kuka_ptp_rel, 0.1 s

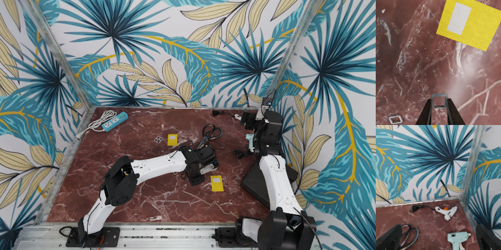R joints -9 71 59 -2 0 0, 419 -369 314, 96 -14 -24, -15 -99 0, 92. L joints -61 128 108 -58 0 8, 233 -119 53, 9 -17 -98, -93 -36 -2, 18. Camera -116 -59 882, 63 -2 -77, 0 -100 2

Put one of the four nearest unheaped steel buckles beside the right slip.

L: PTP_REL {A1 -0.02, A2 0.34, A3 -1.13, A4 1.52, A5 -0.03, A6 0.18}
L: GRIP(0.0)
